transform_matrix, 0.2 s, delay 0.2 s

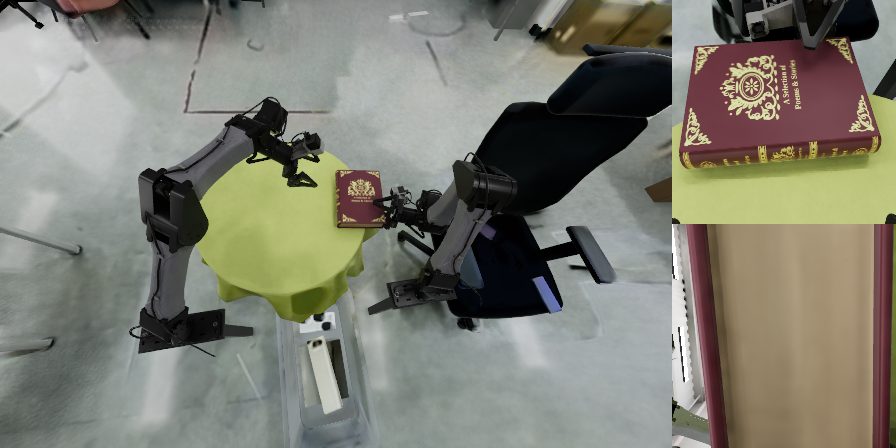R 298 -265 742, 41 90 -13, -7 -11 -99, 92. L 378 -58 883, -17 -79 -59, -98 21 1, 92. Camera -66 -1 1473, 40 -14 -90, -16 -98 8
right matrix: 0.909 -0.065 0.411 0.298 -0.416 -0.109 0.903 -0.265 -0.014 -0.992 -0.126 0.742; gripper: 0.092
left matrix: -0.120 -0.977 -0.175 0.378 -0.579 0.212 -0.788 -0.058 0.807 0.006 -0.591 0.883; gripper: 0.092

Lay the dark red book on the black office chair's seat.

right matrix: 0.906 -0.069 0.418 0.311 -0.423 -0.109 0.899 -0.272 -0.016 -0.992 -0.128 0.742
left matrix: -0.097 -0.979 -0.177 0.365 -0.616 0.199 -0.762 -0.058 0.782 0.035 -0.622 0.879
